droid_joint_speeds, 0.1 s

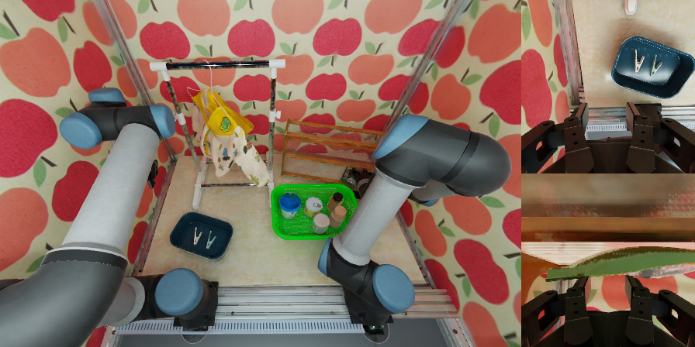R joints -215 -67 124 -34 70 -8, 578 -444 60, 91 -22 -36, 23 97 0, 40. L joints -176 -105 104 -74 -89 4, 301 463 332, -26 0 -97, 0 -100 0, 44. Camera -137 63 893, 65 1 -76, -1 -100 -2

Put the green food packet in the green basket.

[-0.01, -0.01, 0.01, 0.03, 0.00, -0.02, 0.53, 0.00, 0.00, 0.00, 0.00, 0.00, 0.00, 0.48]
